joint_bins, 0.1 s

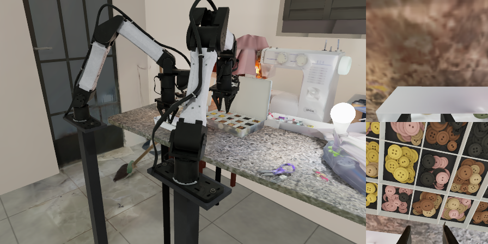R joints 25 118 96 -62 2 15, 381 -136 82, 11 2 -99, 17 -99 -1, 30. L joints -45 116 78 -54 0 -45, 254 56 16, -2 2 -100, 0 -100 -2, 28. Camera -407 -710 391, 66 67 -35, 71 -70 0

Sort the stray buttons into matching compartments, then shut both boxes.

128 128 128 128 128 128 79 128 128 128 128 127 128 66
